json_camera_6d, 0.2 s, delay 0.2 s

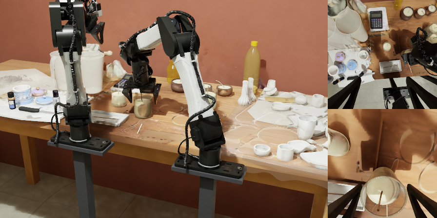R -80 -33 1476, 6 77 63, 98 6 -16, 93. L -273 -256 1400, 21 64 74, 90 16 -40, 94. Camera 602, 0 -92 -38
{"right": {"position": [-0.080, -0.033, 1.476], "rotation": [0.165, -0.634, 0.756, 0.985, 0.060, -0.165], "gripper": 0.093}, "left": {"position": [-0.273, -0.256, 1.400], "rotation": [0.377, -0.753, 0.540, 0.901, 0.163, -0.402], "gripper": 0.094}}

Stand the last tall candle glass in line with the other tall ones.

{"right": {"position": [-0.080, -0.033, 1.476], "rotation": [0.167, -0.633, 0.756, 0.984, 0.061, -0.167], "gripper": 0.055}, "left": {"position": [-0.273, -0.256, 1.399], "rotation": [0.377, -0.752, 0.541, 0.901, 0.162, -0.402], "gripper": 0.094}}
